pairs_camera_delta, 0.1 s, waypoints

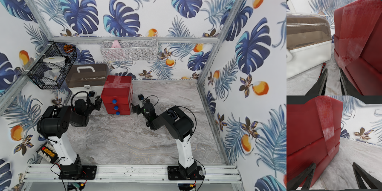R -42 45 954, -49 -53 69, 87 -39 31, 92. L -317 19 965, 40 -57 71, 91 32 -26, 30. Camera 872, 0 -63 -78

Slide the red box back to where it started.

R: position x=-4 y=+2 z=+0 rotation rx=+0.2 ry=-0.1 rz=+0.3 grip=+1 | L: position x=+18 y=-40 z=+38 rotation rx=-1.1 ry=+0.1 rz=+1.5 grip=+1
